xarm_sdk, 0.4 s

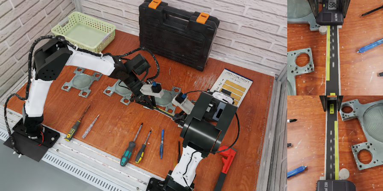R 280 -219 59, 4 72 -69, 99 -11 -6, 37. L 290 -96 59, -12 -73 -67, -99 11 6, 16. Camera -236 -295 882, 55 25 -80, 42 -91 0
right.set_servo_cartesian([279.9, -218.7, 58.8, -175.2, -46.2, 80.4])
right.set_gripper_position(342)
left.set_servo_cartesian([289.5, -96.3, 59.1, 174.9, -47.9, -92.5])
left.set_gripper_position(146)

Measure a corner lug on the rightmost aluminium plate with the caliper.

right.set_servo_cartesian([312.2, -266.4, 53.2, -177.7, -45.5, 79.7])
right.set_gripper_position(195)
left.set_servo_cartesian([324.6, -163.1, 52.0, 177.7, -49.1, -96.6])
left.set_gripper_position(0)
